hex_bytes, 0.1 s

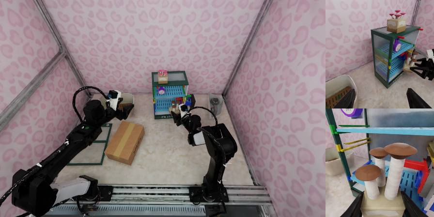R 89 734 595, -53 5 85, 85 0 53, 54. L -191 570 516, 57 18 80, 81 1 -58, 77. Camera 880, 0 77 64, 100 0 0

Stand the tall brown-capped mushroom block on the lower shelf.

8028028217F281480DDBC80080080080080080028A
